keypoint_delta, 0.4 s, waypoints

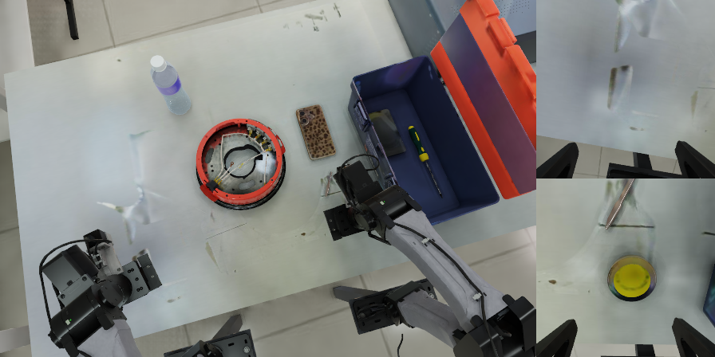R 195 863 127, -1 100 9, 96 -1 29, 89. L -285 787 -8, -10 97 22, 89 -1 45, 89. Camera 949, 0 97 25, 100 0 0

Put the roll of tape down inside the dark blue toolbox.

R506508505487496526496497526 L500500500504500502496500498
